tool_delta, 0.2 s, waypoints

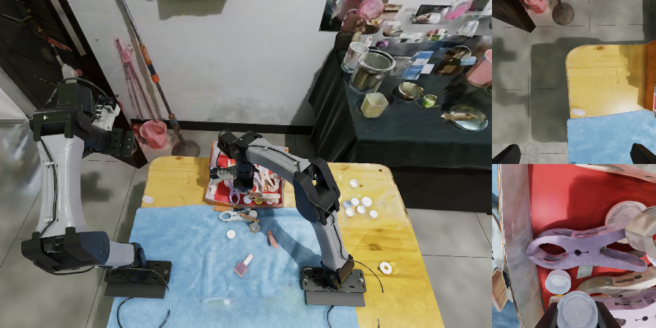R 13 844 466, 0 100 1, 5 -1 100, 31. L -349 611 461, 3 89 45, 100 -1 -6, 92. Camera 923, 2 83 55, 100 -3 0

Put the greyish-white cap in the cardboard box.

R498504533502499503494 L500500500
